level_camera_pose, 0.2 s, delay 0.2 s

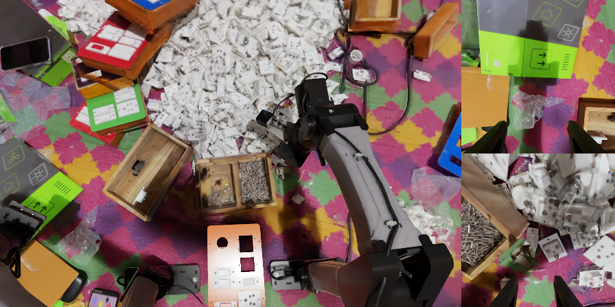R 148 647 178, -12 99 7, 58 1 82, 39. L -440 567 -17, -36 91 19, 47 0 88, 65. Camera 769, 0 97 25, 100 0 0
R537662294488599507558501582039 L390642246464591519547500588065

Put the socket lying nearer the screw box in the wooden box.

R545669296484599504535501594045
